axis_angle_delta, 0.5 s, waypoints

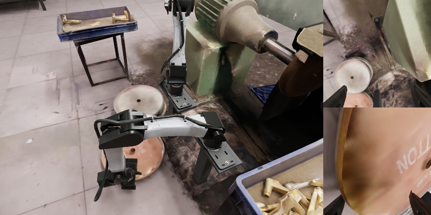R -294 6 49, 24 42 -88, 37 79 48, 92. L 190 534 568, 15 31 -94, 89 -45 0, 92. Camera -323 -420 952, 28 63 -73, 92 -40 0

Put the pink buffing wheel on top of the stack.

right position: 2.5 2.6 0.0; rotation: 0.79 -0.61 -0.02 7.5
left position: 0.0 0.0 0.0
